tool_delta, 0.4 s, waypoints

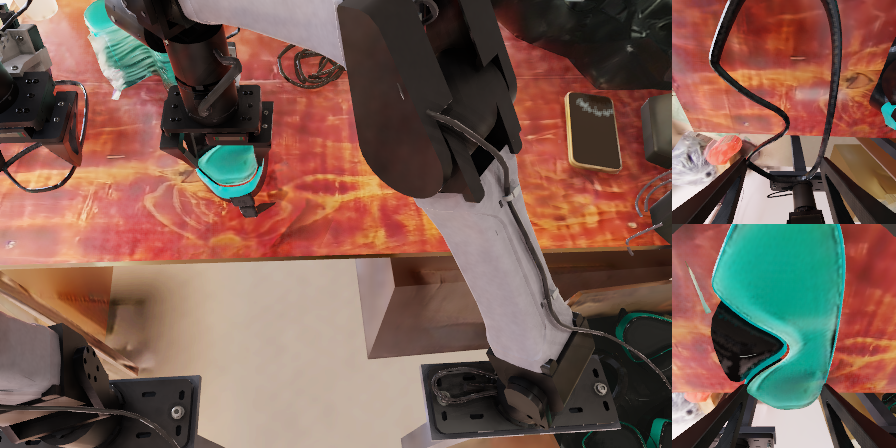R -121 481 367, 0 100 -1, 100 0 4, 77. L -315 426 320, 0 100 -1, 100 0 8, 79. Camera 558, 3 87 49, 100 -3 0

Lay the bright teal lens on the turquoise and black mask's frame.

R500500500500500500515 L500500500500500500496
